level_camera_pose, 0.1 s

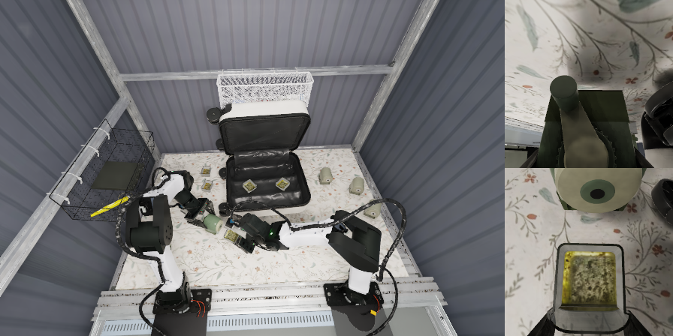R -68 833 330, -59 76 27, 40 -1 92, 54. L -191 795 388, 51 82 -24, 41 1 91, 62. Camera 873, -1 76 65, 100 2 0
R483708333441576527540499592054 L452699347551582476541501591062

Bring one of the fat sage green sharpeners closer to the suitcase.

R480710334440575527540499592043 L452699346551583476541501591052
